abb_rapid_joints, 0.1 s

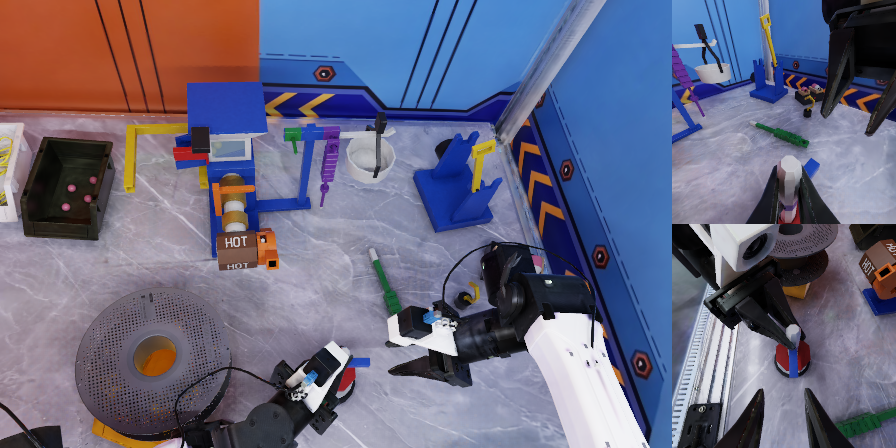R joints -4 72 58 -81 -49 -93, 183 -192 177, 1 75 -66, 100 -5 -5, 35. L joints -74 101 40 52 -26 -4, 194 -121 142, 66 -73 -17, -75 -67 0, 16. Camera 6 2 847, 50 -16 -85, -9 -99 14
T_ROB_R: MoveAbsJ [-4.5,72.1,57.7,-80.8,-49.2,-93.1], vmax, fine, tool0;
T_ROB_R: g_MoveTo 35.2;
T_ROB_L: MoveAbsJ [-74.4,100.7,39.5,51.6,-26.0,-4.3], vmax, fine, tool0;
T_ROB_L: g_MoveTo 15.8;

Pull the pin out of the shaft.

T_ROB_R: MoveAbsJ [-4.7,72.4,57.9,-79.7,-49.4,-93.4], vmax, fine, tool0;
T_ROB_R: g_MoveTo 36.0;
T_ROB_L: g_MoveTo 0.0;
